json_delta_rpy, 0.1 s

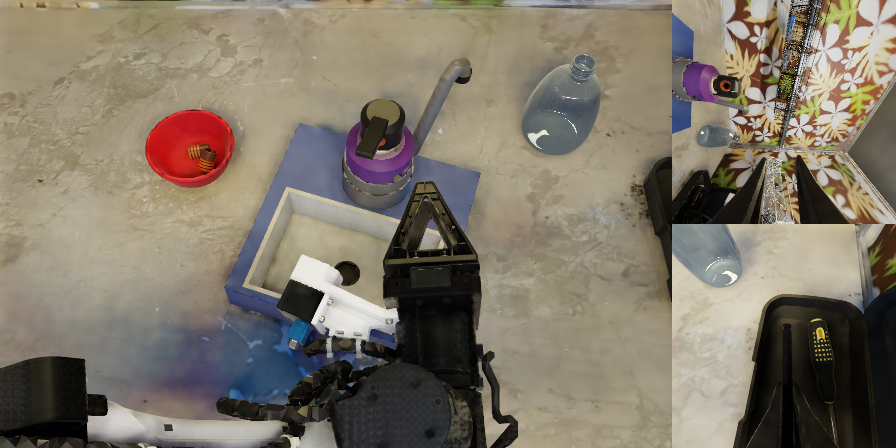R 337 -426 52, 63 7 -77, 12 -99 1, 9. L 259 -73 257, 100 0 9, -9 17 98, 30. Camera 4 0 696, 48 0 -88, 0 -100 0

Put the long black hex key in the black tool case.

{"right": {"position": {"x": 4.2, "y": 0.3, "z": -3.2}, "grip": 0.00}, "left": {"grip": 0.32}}
